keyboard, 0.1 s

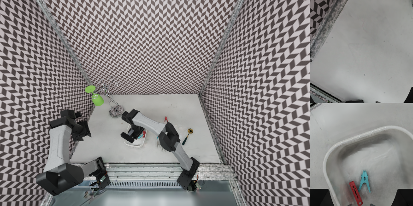R -129 785 369, -7 99 -12, -87 0 50, 27. L -476 705 288, -15 95 26, 86 0 50, 48. Camera 881, -1 77 64, 100 2 0

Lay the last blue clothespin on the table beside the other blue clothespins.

R> f2
